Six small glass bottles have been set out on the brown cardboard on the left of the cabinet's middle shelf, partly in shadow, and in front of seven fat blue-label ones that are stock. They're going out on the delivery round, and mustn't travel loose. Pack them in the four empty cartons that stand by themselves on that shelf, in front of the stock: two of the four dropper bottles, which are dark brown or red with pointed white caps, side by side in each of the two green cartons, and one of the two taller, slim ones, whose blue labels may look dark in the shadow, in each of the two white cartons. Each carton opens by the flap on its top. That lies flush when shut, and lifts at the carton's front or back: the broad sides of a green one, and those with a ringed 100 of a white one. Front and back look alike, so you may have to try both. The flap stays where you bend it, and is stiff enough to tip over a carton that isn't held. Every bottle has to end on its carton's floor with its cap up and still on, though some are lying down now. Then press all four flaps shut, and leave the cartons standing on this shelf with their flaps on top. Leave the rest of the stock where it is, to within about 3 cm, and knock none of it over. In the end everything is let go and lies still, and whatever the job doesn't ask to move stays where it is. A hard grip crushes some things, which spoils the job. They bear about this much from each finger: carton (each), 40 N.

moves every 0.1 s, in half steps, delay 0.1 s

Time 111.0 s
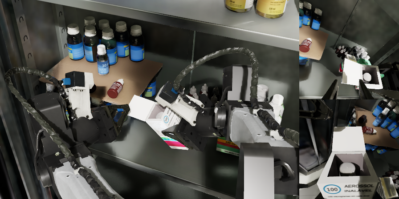C538 R507638399433551554543467584050 L482628399559513579573450454034

R503502503 L519472485512518506500
R502502501 L516468488513516505500
L514464491515514505500
R502502501 L513462493515514505500
R502502501 L511468493513512505500
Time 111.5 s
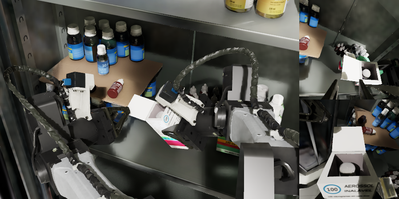C538 R507638399434551555543466584050 L483628398562514577572450451034

L507478494511508504500
L505490497507506503500
L502496500
hold
hold
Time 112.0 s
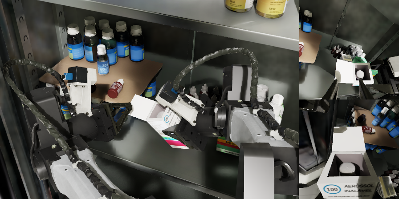C538 R508638400434551555544466583050 L484625397566511574570454445034

hold
hold
L493522514507498504500
L485544526514498509500
L481576533512498507500
